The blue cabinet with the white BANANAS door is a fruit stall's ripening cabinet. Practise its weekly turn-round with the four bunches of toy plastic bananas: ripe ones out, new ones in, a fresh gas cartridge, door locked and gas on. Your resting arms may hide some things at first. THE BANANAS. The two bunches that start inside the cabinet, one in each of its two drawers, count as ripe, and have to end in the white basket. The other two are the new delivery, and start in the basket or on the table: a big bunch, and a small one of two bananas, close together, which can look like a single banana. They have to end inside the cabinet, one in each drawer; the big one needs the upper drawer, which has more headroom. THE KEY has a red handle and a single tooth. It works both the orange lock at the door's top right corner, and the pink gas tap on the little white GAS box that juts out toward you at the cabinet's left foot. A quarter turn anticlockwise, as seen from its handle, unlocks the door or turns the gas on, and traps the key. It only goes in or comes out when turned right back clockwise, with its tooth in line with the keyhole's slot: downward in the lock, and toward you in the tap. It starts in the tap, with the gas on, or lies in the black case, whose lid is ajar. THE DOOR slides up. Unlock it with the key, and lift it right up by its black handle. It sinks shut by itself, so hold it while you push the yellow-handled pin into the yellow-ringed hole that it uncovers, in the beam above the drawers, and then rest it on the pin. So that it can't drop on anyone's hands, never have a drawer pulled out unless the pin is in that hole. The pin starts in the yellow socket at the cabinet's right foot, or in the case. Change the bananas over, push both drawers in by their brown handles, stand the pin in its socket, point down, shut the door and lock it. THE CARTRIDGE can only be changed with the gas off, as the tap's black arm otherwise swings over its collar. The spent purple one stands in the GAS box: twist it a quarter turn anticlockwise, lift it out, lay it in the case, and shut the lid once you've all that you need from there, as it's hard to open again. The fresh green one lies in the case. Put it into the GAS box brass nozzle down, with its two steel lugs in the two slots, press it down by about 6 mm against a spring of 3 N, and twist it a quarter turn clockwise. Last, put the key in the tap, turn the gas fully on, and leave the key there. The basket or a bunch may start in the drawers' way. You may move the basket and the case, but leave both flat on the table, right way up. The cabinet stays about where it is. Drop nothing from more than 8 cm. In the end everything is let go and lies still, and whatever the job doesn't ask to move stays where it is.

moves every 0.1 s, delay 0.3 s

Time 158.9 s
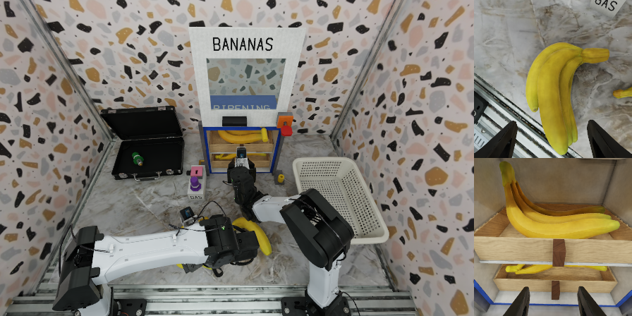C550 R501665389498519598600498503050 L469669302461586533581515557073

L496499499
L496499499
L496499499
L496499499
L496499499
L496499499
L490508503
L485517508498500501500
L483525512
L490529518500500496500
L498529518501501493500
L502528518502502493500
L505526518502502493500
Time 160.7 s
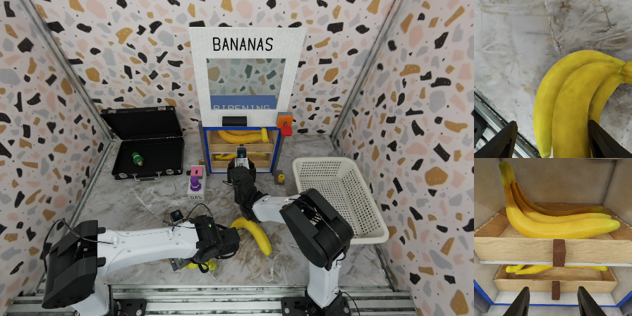C550 R501665390498519598600498503050 L456683305456585528579522557073

L508503509503502496460
L507502508503501497466
L508502508503501497469
L507502508503501497470
L507502508503501497470
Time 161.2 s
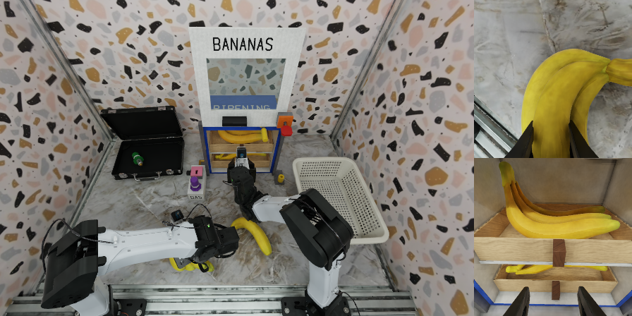C550 R501665390498519598600498503050 L457684306458586529580520557032

L507502508503501497470
L507486508503501497490
L507471508503501497490
L506450508503503497490
L502436508503504498490
L491444508503511502490
L483459509503517506490
L478473510504522509490
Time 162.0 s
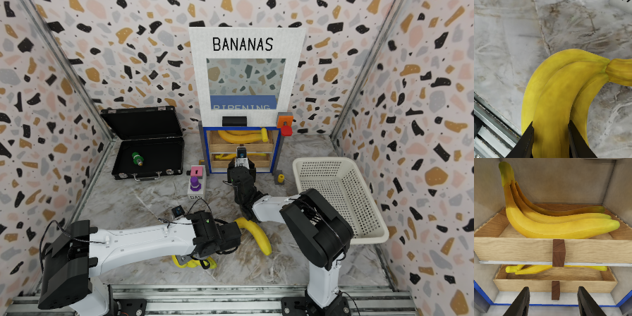C550 R501665390498519598600498503050 L460677307462587530581516556031

L480478513505525509490
L483479514506527509490
L486479516506527508490
L490479518507527506490
L491479519507527505490
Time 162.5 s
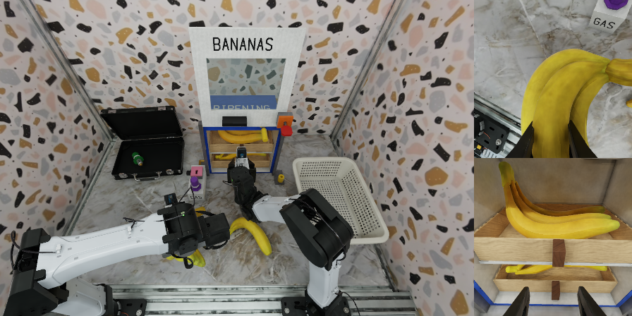C550 R501665390498519598600498503050 L454662309467586539591518538031

L493479520508528505490
L494478520508528505490
L495478520508528505490
L496478520508528505490
L497478520509528505490
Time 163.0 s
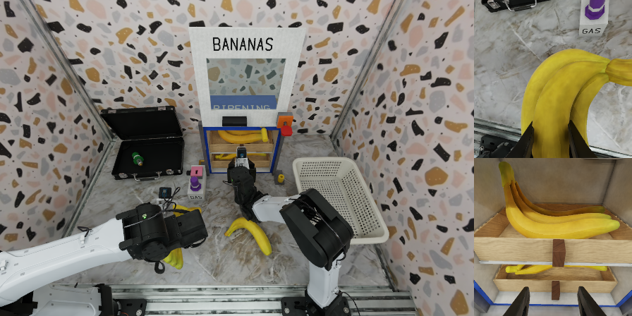C550 R501665390498519598600498503050 L446655312476582551597523509031

L497477519509528505490
L499476519509528504490
L500476519508528503490
L502475518507529503490
L504473518507530502490
